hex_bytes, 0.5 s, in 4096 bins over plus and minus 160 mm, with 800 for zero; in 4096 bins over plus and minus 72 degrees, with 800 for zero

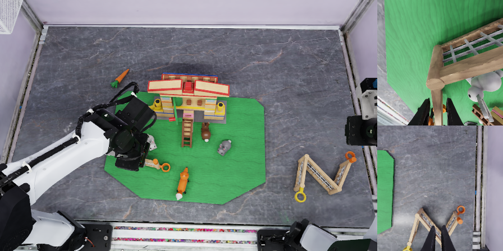R 389 665 258, 1 91 41, 100 0 -2, 9. L -149 800 220, 15 99 -3, 23 0 97, 21. Camera 863, -2 93 38, 100 2 0

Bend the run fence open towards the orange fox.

800800800800800800E7678A8155D27EE810A96C1D
